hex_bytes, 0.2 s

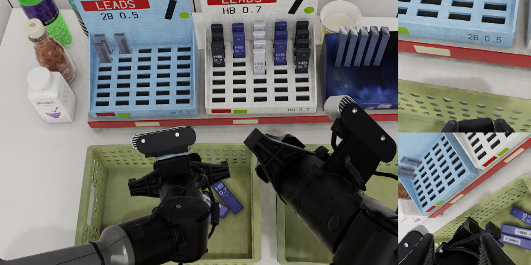R 31 564 256, -31 64 70, 66 68 -33, 24. L -110 754 337, -14 69 71, 99 3 17, 19. Camera 879, -9 89 45, 99 10 0

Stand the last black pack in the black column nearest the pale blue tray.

7EA7D87D28387EA806C2385A89A79576490C934ED0
